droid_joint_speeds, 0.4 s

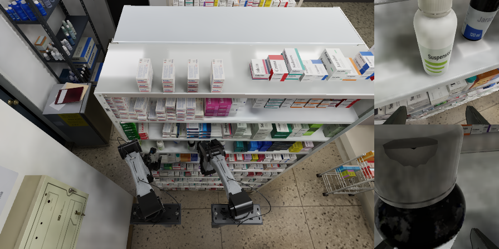R joints 17 197 93 83 26 9, 480 -96 28, 93 -16 -33, -17 -99 1, 74. L joints 26 185 63 80 37 28, 366 238 38, 79 -27 -54, -32 -95 0, 64. Camera -89 45 1226, 51 0 -86, 0 -100 1

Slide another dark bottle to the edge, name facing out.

[0.00, -0.01, -0.01, -0.01, 0.01, 0.00, 0.57, 0.00, 0.00, 0.00, 0.00, 0.00, 0.00, 0.31]
